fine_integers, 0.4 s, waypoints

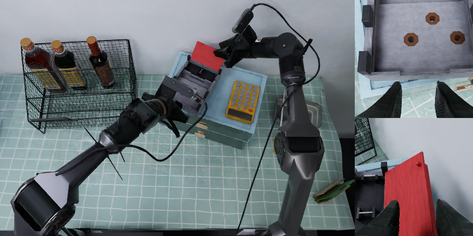R 557 -144 271, 45 66 -60, 84 -54 4, 29. L 377 3 236, 55 -32 -77, -52 -85 -2, 25. Camera -1 1 937, 43 -1 -90, 0 -100 1
55672,-14356,27062,-21814,-12179,-11194,2897,37654,340,23595,27056,-7678,9755,2524

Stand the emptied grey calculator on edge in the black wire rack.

55660,-14359,27057,-21816,-12178,-11194,3034,42984,678,26122,27578,-7205,9157,2600
